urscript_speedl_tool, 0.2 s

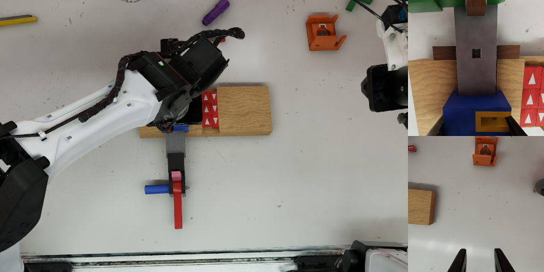R 306 652 300, -7 91 41, 99 0 15, 30. L -26 786 303, 1 97 25, 100 -2 4, 52. Camera 854, 4 95 31, 100 -4 0

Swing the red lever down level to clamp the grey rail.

speedl(in_tool([0.000, 0.000, 0.000, 0.00, 0.00, 0.00]), a=5) # right
rq_move(172) # right
speedl(in_tool([-0.008, 0.001, 0.026, 0.05, 0.02, 0.01]), a=5) # left
rq_move(225) # left
